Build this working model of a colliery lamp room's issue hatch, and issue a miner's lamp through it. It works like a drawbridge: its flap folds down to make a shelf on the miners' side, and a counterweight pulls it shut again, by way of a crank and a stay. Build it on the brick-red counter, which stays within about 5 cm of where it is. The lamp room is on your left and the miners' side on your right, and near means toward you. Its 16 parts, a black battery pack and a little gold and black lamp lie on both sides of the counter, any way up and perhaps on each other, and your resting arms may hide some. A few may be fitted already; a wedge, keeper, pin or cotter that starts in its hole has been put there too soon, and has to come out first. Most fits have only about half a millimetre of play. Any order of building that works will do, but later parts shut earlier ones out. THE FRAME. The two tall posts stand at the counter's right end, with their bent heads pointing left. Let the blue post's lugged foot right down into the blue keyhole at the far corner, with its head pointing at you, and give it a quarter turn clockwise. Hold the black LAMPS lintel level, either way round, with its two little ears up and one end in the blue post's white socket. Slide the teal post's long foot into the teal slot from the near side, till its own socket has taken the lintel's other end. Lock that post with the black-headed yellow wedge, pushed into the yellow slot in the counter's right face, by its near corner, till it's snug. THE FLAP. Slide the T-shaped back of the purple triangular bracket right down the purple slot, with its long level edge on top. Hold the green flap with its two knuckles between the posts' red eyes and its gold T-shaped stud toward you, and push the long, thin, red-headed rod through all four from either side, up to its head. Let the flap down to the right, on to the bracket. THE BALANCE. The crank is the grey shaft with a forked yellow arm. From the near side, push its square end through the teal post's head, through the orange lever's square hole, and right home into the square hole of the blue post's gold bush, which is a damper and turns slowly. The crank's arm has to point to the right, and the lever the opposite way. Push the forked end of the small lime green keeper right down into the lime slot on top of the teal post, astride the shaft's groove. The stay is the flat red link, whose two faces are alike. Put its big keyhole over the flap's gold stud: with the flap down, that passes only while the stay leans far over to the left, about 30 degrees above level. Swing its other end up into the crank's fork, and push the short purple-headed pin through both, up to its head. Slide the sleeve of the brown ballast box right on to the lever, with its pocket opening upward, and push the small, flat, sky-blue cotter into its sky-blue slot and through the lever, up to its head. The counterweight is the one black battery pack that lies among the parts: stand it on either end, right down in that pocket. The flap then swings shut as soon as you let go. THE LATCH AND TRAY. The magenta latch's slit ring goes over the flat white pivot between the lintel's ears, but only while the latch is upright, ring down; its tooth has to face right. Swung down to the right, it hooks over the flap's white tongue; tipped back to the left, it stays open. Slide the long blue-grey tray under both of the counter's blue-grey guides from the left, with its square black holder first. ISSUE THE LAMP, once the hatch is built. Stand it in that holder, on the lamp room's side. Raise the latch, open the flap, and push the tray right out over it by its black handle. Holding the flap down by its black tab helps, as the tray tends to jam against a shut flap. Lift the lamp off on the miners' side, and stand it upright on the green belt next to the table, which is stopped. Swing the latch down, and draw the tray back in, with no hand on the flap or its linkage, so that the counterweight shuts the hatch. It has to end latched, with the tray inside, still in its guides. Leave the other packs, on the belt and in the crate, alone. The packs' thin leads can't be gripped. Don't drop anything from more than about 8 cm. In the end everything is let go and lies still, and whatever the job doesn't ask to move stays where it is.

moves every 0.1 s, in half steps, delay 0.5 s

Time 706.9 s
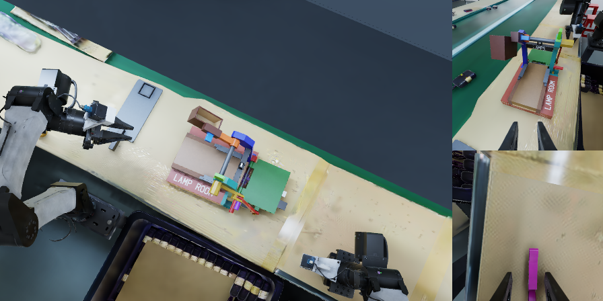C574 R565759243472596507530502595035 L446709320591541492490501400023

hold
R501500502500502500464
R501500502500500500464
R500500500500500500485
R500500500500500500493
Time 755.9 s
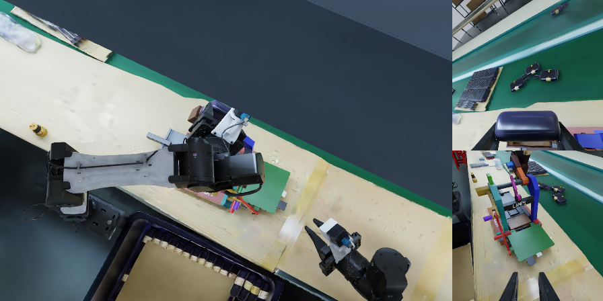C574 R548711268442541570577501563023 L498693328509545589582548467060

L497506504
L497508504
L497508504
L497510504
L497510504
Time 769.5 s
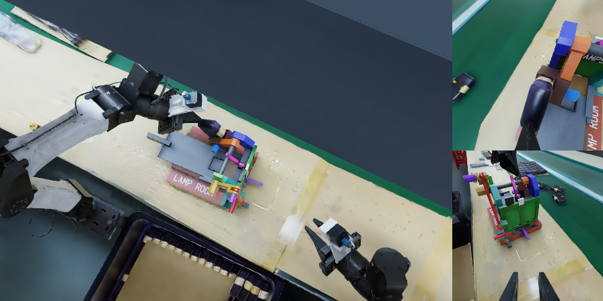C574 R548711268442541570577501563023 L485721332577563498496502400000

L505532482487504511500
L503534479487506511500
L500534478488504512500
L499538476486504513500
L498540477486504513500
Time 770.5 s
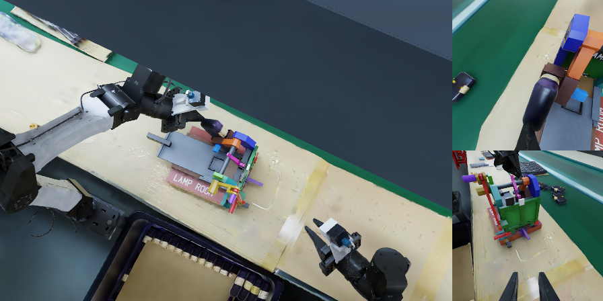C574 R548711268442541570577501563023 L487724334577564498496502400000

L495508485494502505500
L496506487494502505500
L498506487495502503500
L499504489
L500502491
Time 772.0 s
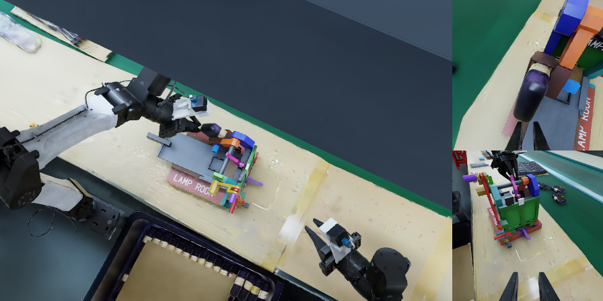C574 R548711268442541570577501563023 L483726330569572490495490401039

L327472520519438484500
L329484514517444485500
L332494506518454487500
L338504497519462489500
L345508489522468489500
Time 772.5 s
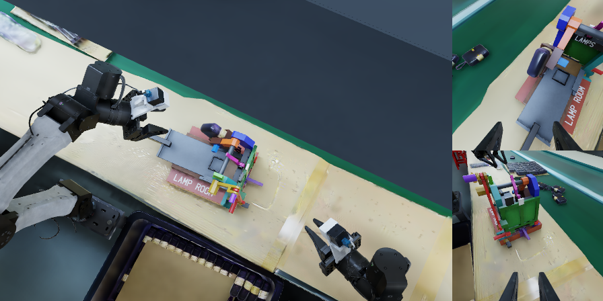C574 R548711268442541570577501563023 L457714331574565518524499403056

L352520483524474490500
L357522485527476491500
L359526489534476497500
L359528493538472504500
L356544497536464509500
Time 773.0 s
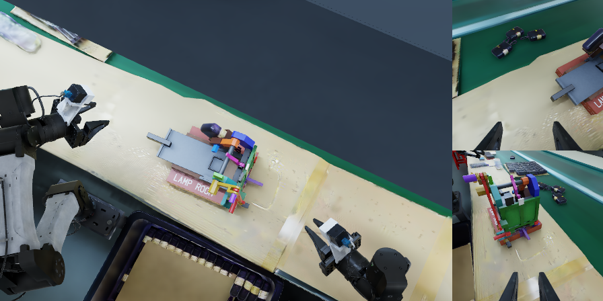C574 R548711268442541570577501563023 L418714335561558554567499426056

L355558499533458513500
L379564503528460513500
L400560504522464514500
L422550505520474517500
L429544506516478514500
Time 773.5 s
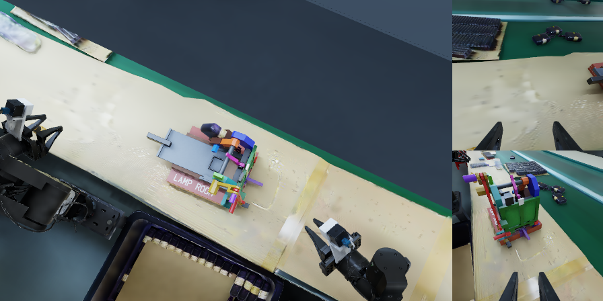C574 R548711268442541570577501563023 L387724333550547572584491447056

L439548503512484512500
L447550501510488511500
L455550500508490512500
L462548499508492512500
L468546498508492512500
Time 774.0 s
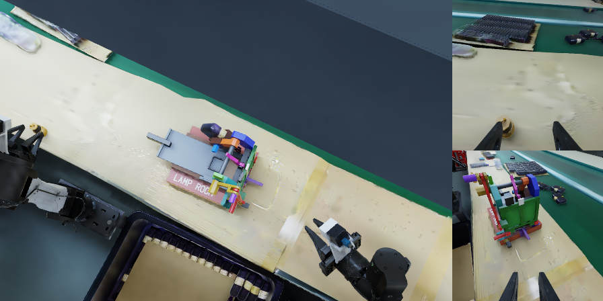C574 R548711268442541570577501563023 L371737333535540584593495463056

L471544496508492512500
L476528496508494512500
L479512497508494512500
L479498497508494512500
L480494496507494510500
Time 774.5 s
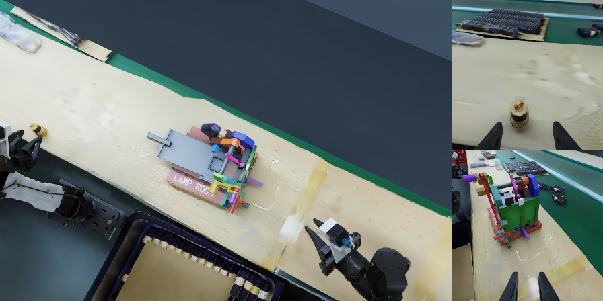C574 R548711268442541570577501563023 L367748333533539586594495466056

L483494497506494508500
L483494497506494508500
L488494497506496508500
L493496499505498506500
L497496499
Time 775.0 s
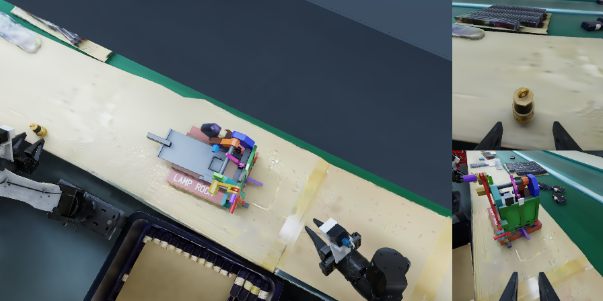C574 R548711268442541570577501563023 L366753333533540586594496466056

hold
hold
hold
L507502510499502498500
L513506518499504498500
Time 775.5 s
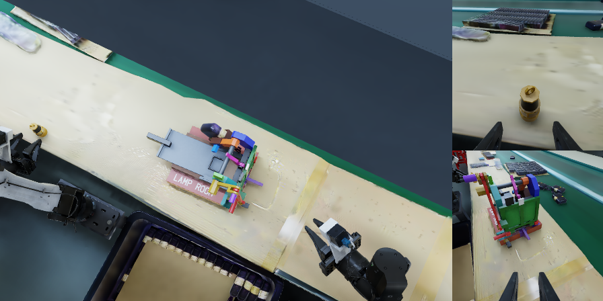C574 R548711268442541570577501563023 L364752333529538588595500468056

L515510526
L511510532
L504508531
L497508530
L495506527
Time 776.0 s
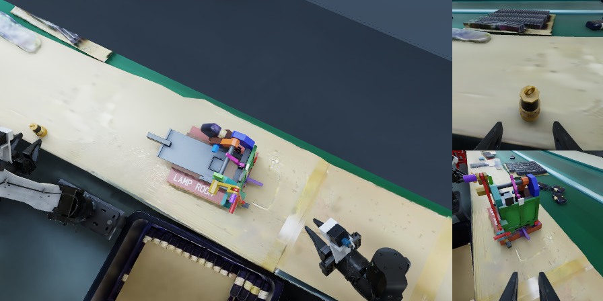C574 R548711268442541570577501563023 L364753333529538588595501468056

L494504525
L495502522
L494500519
L494498514
L494496510
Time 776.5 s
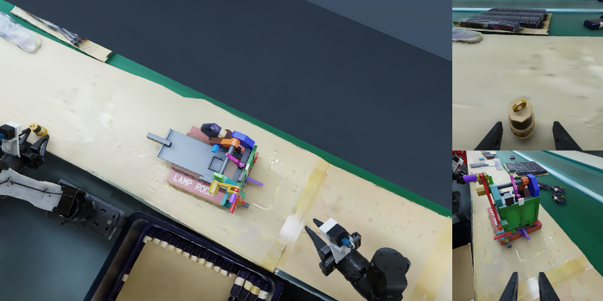C574 R548711268442541570577501563023 L368755338531538587594500466056

L495496509
L497496508
L499496507
L500496504
hold
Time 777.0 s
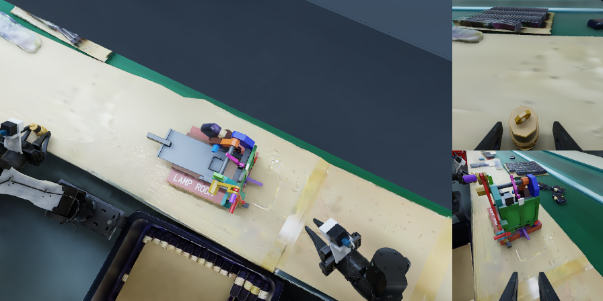C574 R548711268442541570577501563023 L367756340530538587594500467056

hold
hold
hold
L500502500500502500460
L500502500500502500460
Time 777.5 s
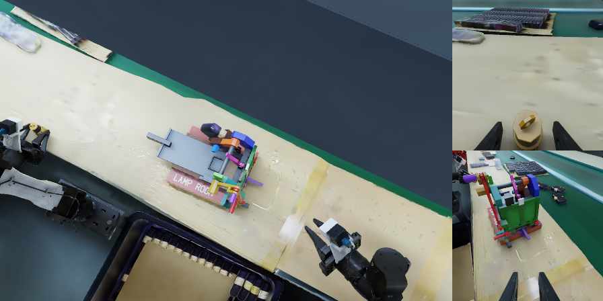C574 R548711268442541570577501563023 L367755341530538587594500467056

L500502500500502500462
L500502500500502500474
L498500501501502502474
L498500501501500502474
hold
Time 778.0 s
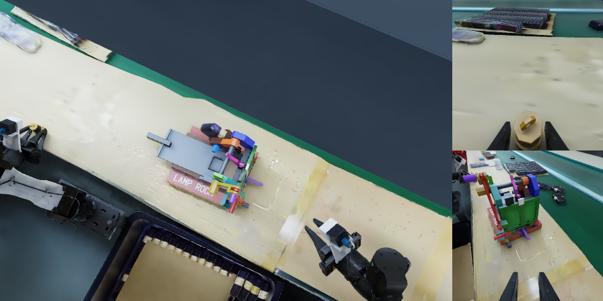C574 R548711268442541570577501563023 L367755341530538587594500467027

hold
hold
hold
hold
hold
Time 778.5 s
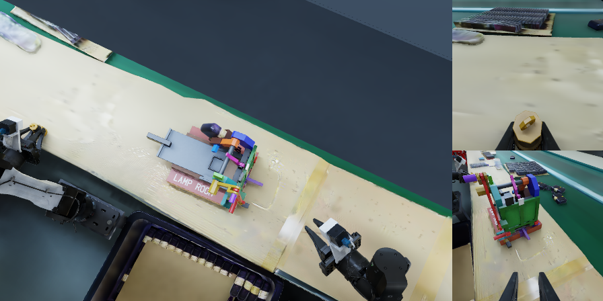C574 R548711268442541570577501563023 L367755341530538587594501467027

hold
hold
hold
hold
hold
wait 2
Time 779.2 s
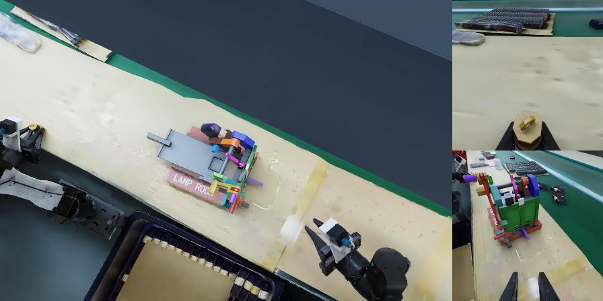C574 R548711268442541570577501563023 L367755341530538588594502467027

hold
L499476498
L499450498
L504426498499500503490
L504410498502500508490
